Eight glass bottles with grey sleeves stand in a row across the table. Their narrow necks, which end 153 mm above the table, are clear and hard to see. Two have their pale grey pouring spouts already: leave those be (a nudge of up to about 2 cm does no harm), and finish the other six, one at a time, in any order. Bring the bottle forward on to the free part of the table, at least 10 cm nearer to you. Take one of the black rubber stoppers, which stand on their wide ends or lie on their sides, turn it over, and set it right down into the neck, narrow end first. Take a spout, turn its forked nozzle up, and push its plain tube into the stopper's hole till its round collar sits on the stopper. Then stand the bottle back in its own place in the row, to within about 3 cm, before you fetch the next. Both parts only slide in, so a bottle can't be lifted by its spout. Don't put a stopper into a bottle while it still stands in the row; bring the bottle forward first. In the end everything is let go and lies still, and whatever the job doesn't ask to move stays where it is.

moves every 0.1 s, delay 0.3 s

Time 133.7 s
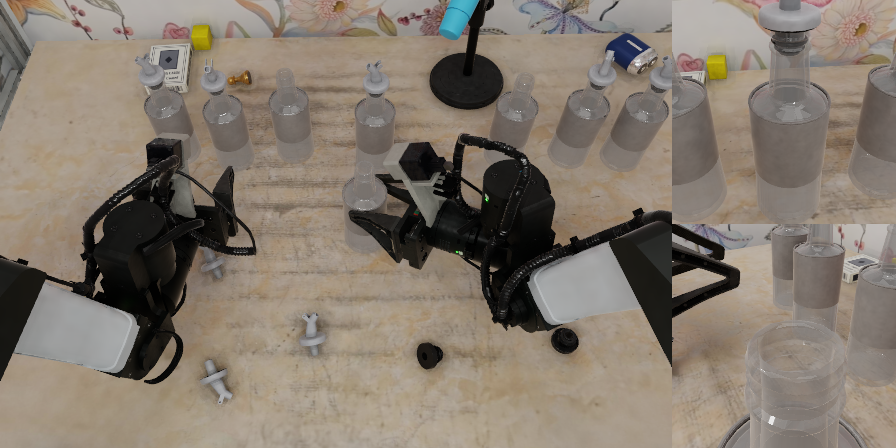C558 R501652354414517549549500587053 L451651365513518598599500487068

hold
hold
R501501501500501499522 L509497497501506499507
R501501500500501499522 L519495495502512498506
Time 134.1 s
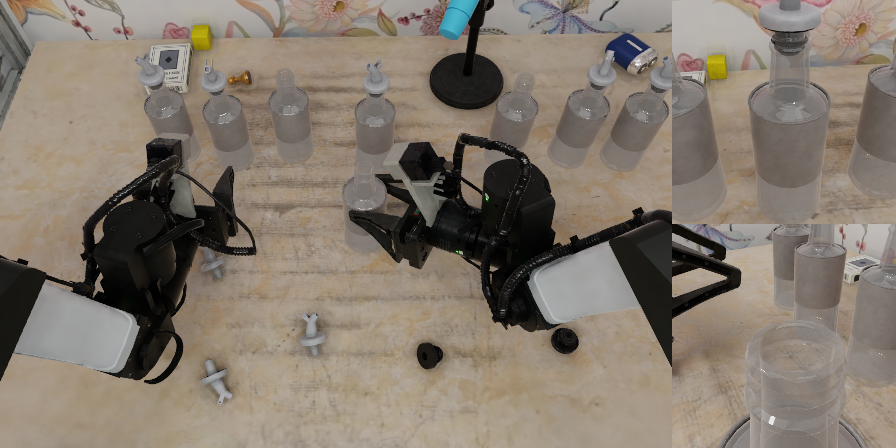C558 R501652354414517548549500587053 L451651365513518598599500487068

R501500501500501499518 L535490486504525496500
R501494501 L549486479506536494500
R506488497503499502500 L558483472508544494500
R512484492504498502500 L562481468509548494500
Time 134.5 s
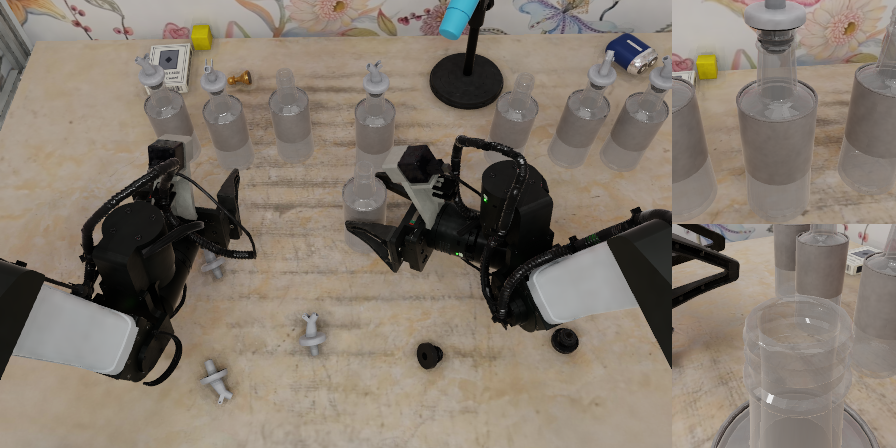C558 R501654354414519548549501587073 L454651364518518597598499481074

R529486483500500499500 L560483466510549496500
R542483476498502497500 L558487465509549497500
R548489472489507489500 L552492470508545498500
R549501471480510482500 L548495476508540499500
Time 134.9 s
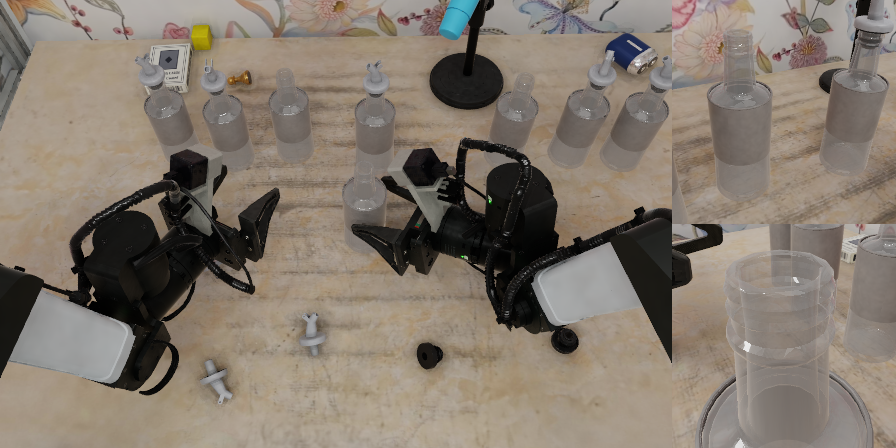C558 R504657353415522548550502587073 L470646356556510582583495445074

R546516468471512472460 L534497485506528499500
R548531465464513465460 L522500493504518500500
R548533466462512461478 L512503497502510500500
R549525467464509459500 L507504500501506501500
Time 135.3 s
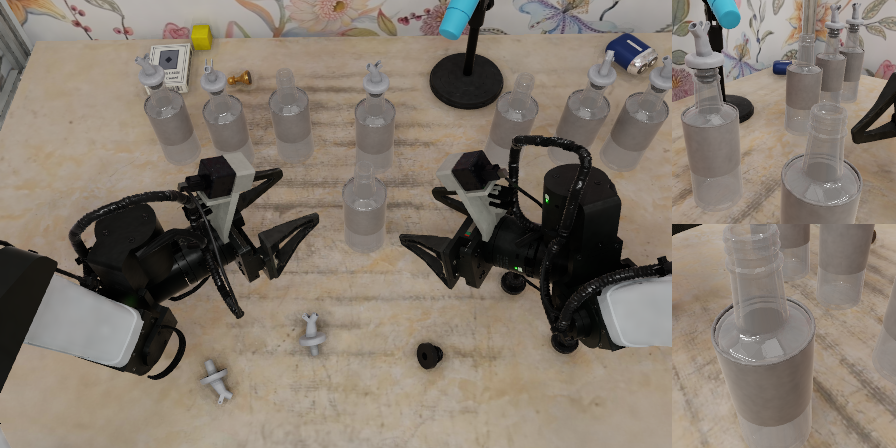C558 R519653346423535553558505582065 L484642348584502554554497416074

R549515467466506458500 L504507501500503501500
R549507465468503458500 L503507502
R547504466469499459500 L502507503
R546507466467496459500 L502507503
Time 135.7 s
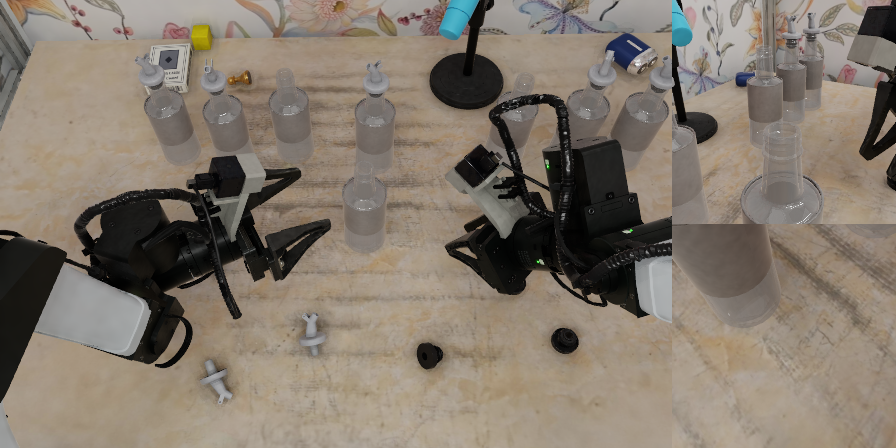C558 R531658341447573543569508572034 L487641346590499545545500410074

R540508469469494463500 L502506503
R533503473472492467500 L501504502
R521500481480493478500 L500502501
R511498489488495486500
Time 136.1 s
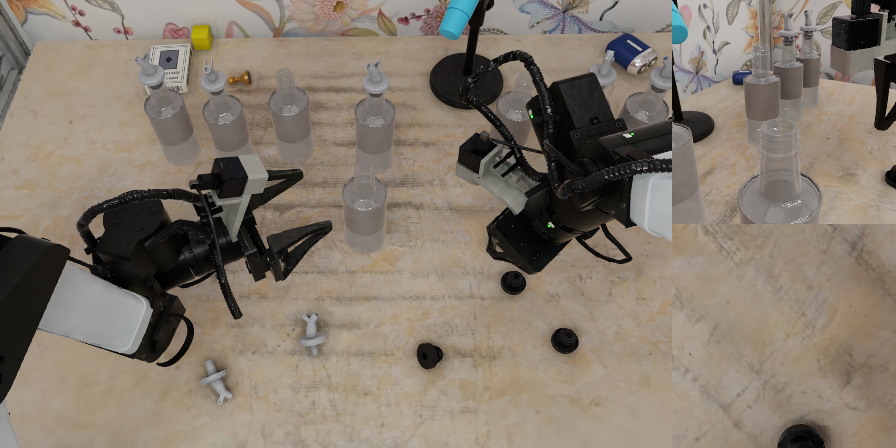C558 R541656339475594525573501569034 L488641346590500544544500410074

R505497490493497493500
R502497490495498496500
R500496491497498498500
R499497493497499499500
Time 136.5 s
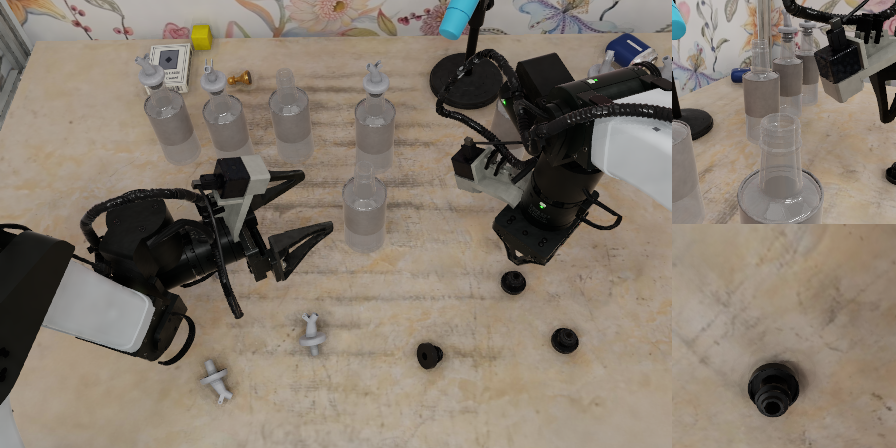C558 R548658338499600504568498573034 L488643346590500543543500410074

R498497494
R497497494
R497497495
R498499496
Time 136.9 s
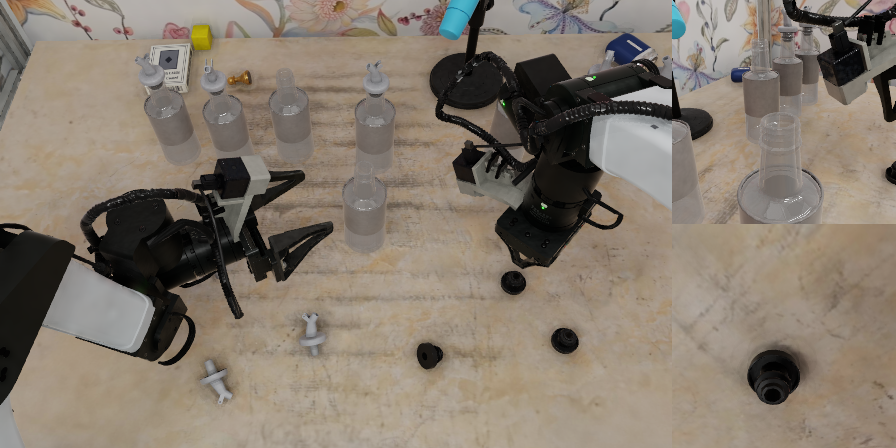C558 R549658337501600502568498573034 L488643346590500543543500410074

R499499498
hold
hold
hold
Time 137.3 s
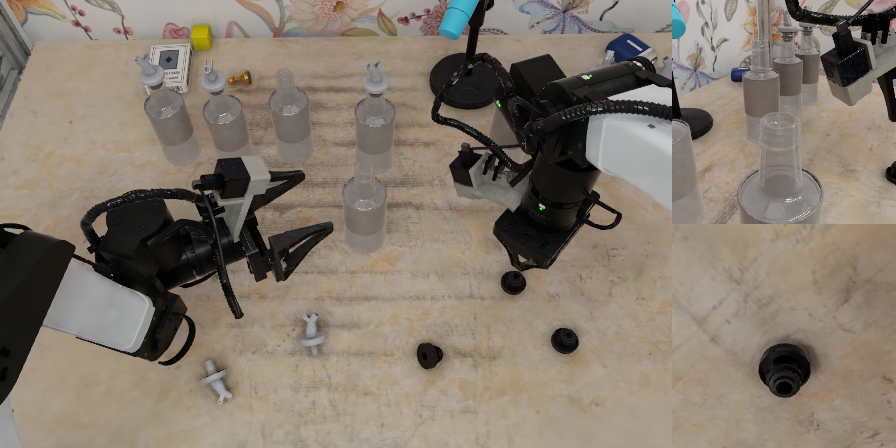C558 R548657335501600500567499574034 L488643346590500543543500410074

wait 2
R498501502501500500500
R496502503502499501500
R496511505503499501500
R495520507504499501500
R497531505
R499537502
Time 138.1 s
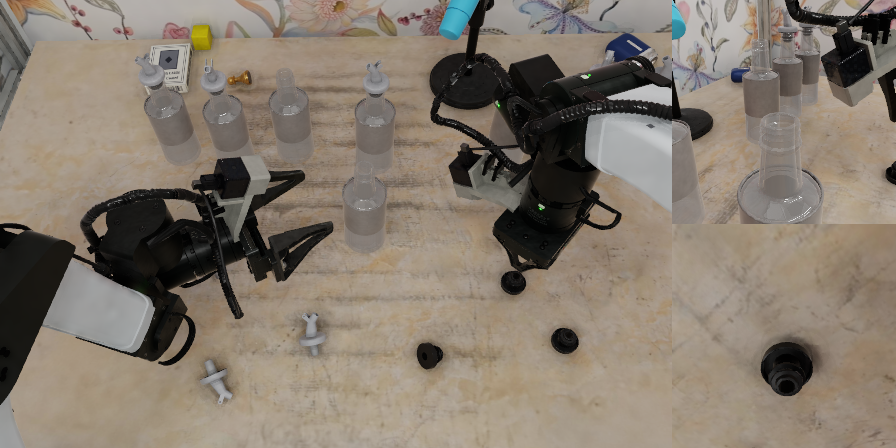C558 R548657335501600500567499574034 L488643346590500543543500410074

R500535501500500500500
R500530501
R500520501501500500500
R501514498500500500500
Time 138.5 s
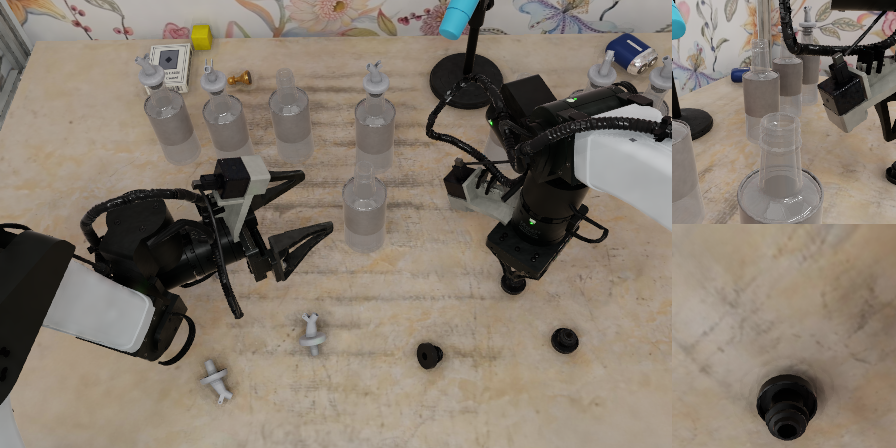C558 R547664336501600501566498575034 L488643346590500543543500410074

R501508499
R501507498
R501506497
R501506497
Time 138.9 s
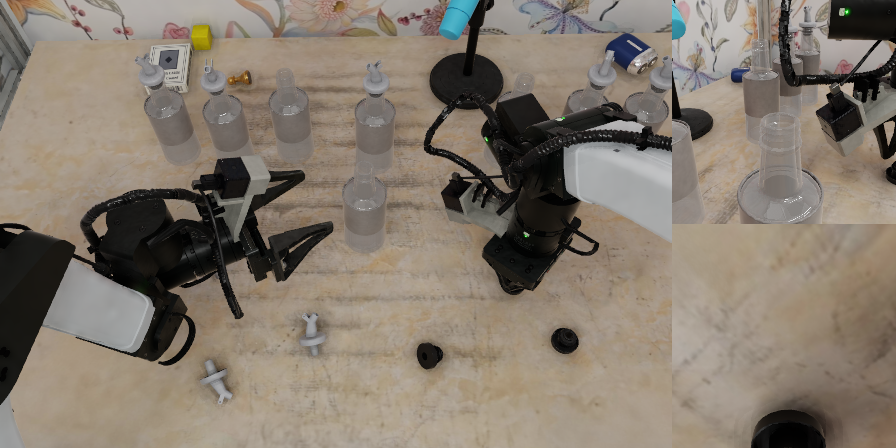C558 R547670335501600500566499575034 L488643346590500543543500410074

R502506497
R502506497
R501505497499500500465
R501503499500500500465
R500501500500500500486
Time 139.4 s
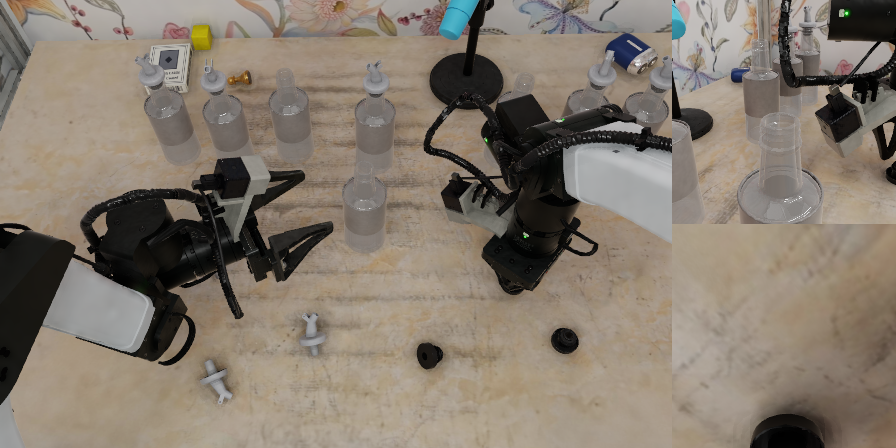C558 R547671336501600501566499575034 L488643346590500543543500410074

R500501500500500500488
R501501500500500500488
R500501499500500500488
R499488498501501501490 L500498498494500497482
